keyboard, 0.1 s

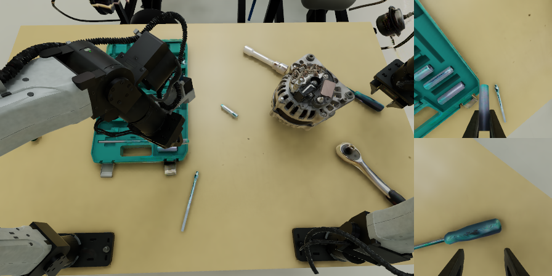R 477 495 298, 22 97 9, 57 -6 -82, 46. L -65 451 159, 35 93 -7, 81 -35 -47, 12. Camera 554, 1 94 34, 100 -1 0

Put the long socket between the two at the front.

R> q4 x1 L> a5 w1 i2 e3 l1 x5
